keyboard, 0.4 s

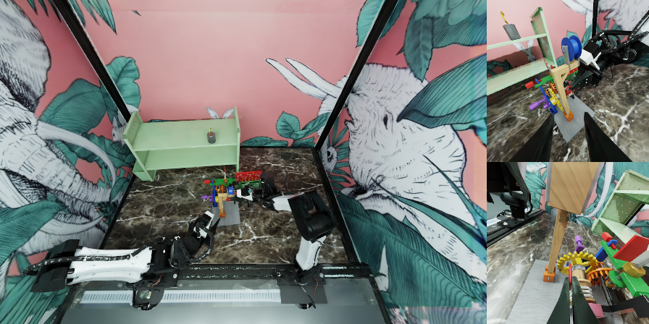R -32 772 403, -98 20 -5, -11 -26 96, 3. L -105 707 282, 45 23 86, 86 15 -49, 41. Camera 891, 2 77 63, 100 -2 0

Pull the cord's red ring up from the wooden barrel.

R> a1 r8 w2 k4 x3 L> x1
